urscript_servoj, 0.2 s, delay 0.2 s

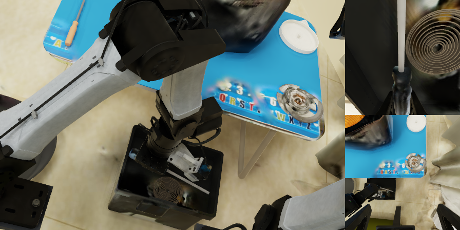R joints -12 77 97 -84 -5 -11, 276 -274 580, 45 0 -89, -1 -100 0, 95. L joints -54 134 62 -10 -7 52, 234 -55 136, 18 -4 -98, -95 26 -18, 25. Camera -297 109 988, 61 -18 -77, 12 -94 31
servoj([-0.2073, 1.3490, 1.6926, -1.4618, -0.0901, -0.1866]) # right
rq_move(0) # right
servoj([-0.9414, 2.3410, 1.0783, -0.1709, -0.1220, 0.9013]) # left
rq_move(187) # left

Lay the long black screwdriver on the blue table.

servoj([-0.9109, 1.8769, 1.0875, -0.6679, -0.1113, 0.5726]) # left
rq_move(255) # left
